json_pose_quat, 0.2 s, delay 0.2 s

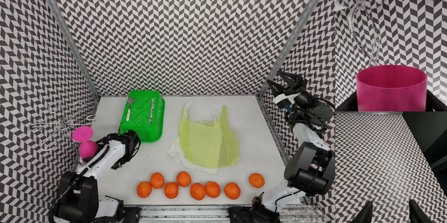R 401 -343 457, 62 73 30, -15 -26 95, 50. L 218 412 204, 20 94 -27, -97 23 11, 80. Camera -120 67 903, 63 1 -78, 0 -100 -1
{"right": {"position": [0.401, -0.343, 0.457], "rotation": [0.259, 0.220, 0.550, 0.763], "gripper": 0.050}, "left": {"position": [0.218, 0.412, 0.204], "rotation": [0.446, -0.466, 0.647, 0.407], "gripper": 0.080}}

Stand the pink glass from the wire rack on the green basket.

{"left": {"position": [0.217, 0.410, 0.220], "rotation": [0.443, -0.463, 0.652, 0.405], "gripper": 0.075}}
